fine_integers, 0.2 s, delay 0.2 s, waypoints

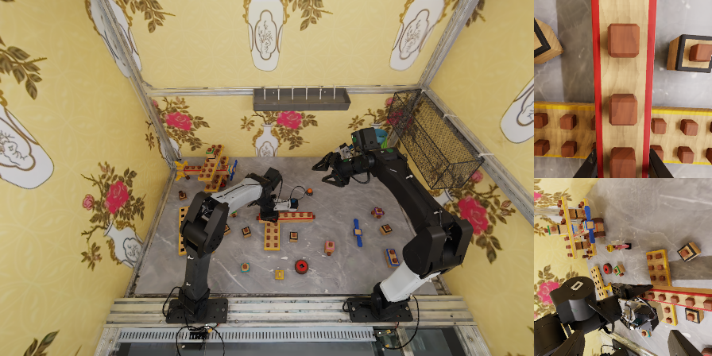R 381 -125 287, 34 67 -65, -20 -63 -75, 59. L 331 39 75, 2 -28 -96, -100 1 -2, 31. Camera -141 58 882, 65 1 -76, 0 -100 -2
38126,-12526,28657,-22649,4184,-2997,5901,33094,3884,7537,20671,-20841,3222,3122

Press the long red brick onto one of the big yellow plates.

38144,-12589,28669,-22685,4160,-2973,5970,32762,4710,5813,20457,-21197,2594,0
